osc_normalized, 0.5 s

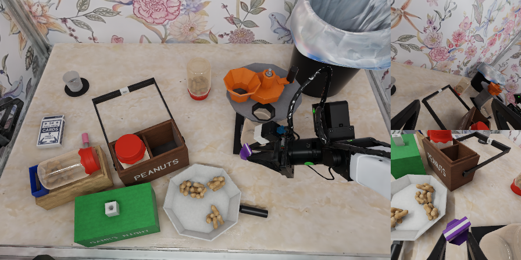R 291 -118 114, 18 86 -49, 98 -18 5, 27. L 323 392 261, 86 -51 7, -46 -70 55, 92. Camera 3 -1 710, 51 3 -86, 3 -100 -2

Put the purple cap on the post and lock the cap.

[0.315, -0.005, 0.665, 0.033, 0.006, 0.048, 0.54, 0.000, 0.000, 0.000, 0.000, 0.000, 0.000, -0.92]
